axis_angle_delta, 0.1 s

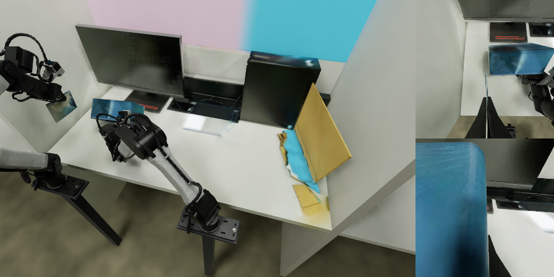R 347 132 62, 99 2 -12, 3 -100 7, 2. L 241 355 241, 57 -1 -82, 1 -100 1, 2. Camera -280 -387 767, 65 18 -74, 26 -96 0

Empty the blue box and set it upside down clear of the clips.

right position: 0.8 -0.3 2.9; rotation: 0.80 -0.56 -0.21 4.8; gripper: 0.0
left position: 0.0 0.0 0.0; rotation: 0.73 -0.56 0.40 0.1; gripper: 0.0
